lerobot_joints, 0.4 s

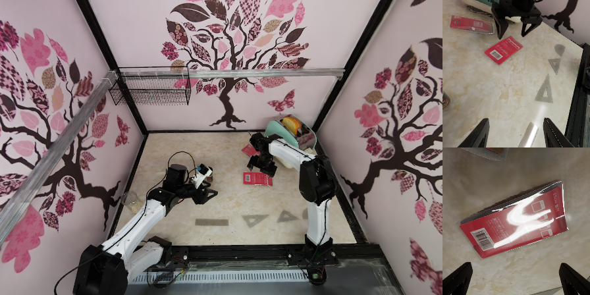R joints 23 119 96 -67 0 53, 366 -143 84, 1 1 -100, -48 -88 -1, 91. L joints -21 60 36 -19 41 10, 229 105 180, 31 -80 -52, -81 -51 29, 57. Camera -129 64 881, 64 -1 -76, -2 -100 -1
{"right_j1.pos": 23.3, "right_j2.pos": 118.6, "right_j3.pos": 96.2, "right_j4.pos": -67.2, "right_j5.pos": -0.2, "right_j6.pos": 52.9, "right_grip.pos": 99, "left_j1.pos": -20.7, "left_j2.pos": 60.0, "left_j3.pos": 36.3, "left_j4.pos": -19.0, "left_j5.pos": 41.0, "left_j6.pos": 10.0, "left_grip.pos": 61}

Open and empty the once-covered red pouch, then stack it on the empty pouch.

{"right_j1.pos": 25.6, "right_j2.pos": 124.2, "right_j3.pos": 106.0, "right_j4.pos": -72.8, "right_j5.pos": -0.5, "right_j6.pos": 43.2, "right_grip.pos": 100, "left_j1.pos": -26.3, "left_j2.pos": 59.7, "left_j3.pos": 30.8, "left_j4.pos": -1.9, "left_j5.pos": 43.7, "left_j6.pos": 11.1, "left_grip.pos": 61}
